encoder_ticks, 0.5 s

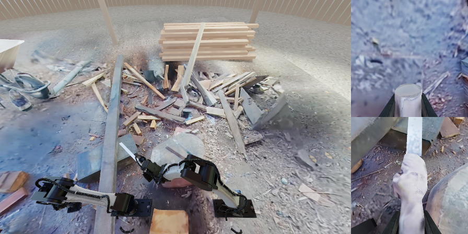R joints 70 132 76 6 8 16, 208 228 257, 36 55 -75, 79 -61 -7, 30. L joints 84 154 79 -3 -3 -21, 39 704 75, -2 23 -97, 97 26 4, 29. Camera -107 22 1157, 66 2 -75, 1 -100 -2
2846,3546,2916,2115,2143,2233,30,3003,3797,2952,2014,2019,1808,29

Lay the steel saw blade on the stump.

2756,3426,2739,2134,2057,2121,0,3001,3782,2924,2050,1987,1803,0
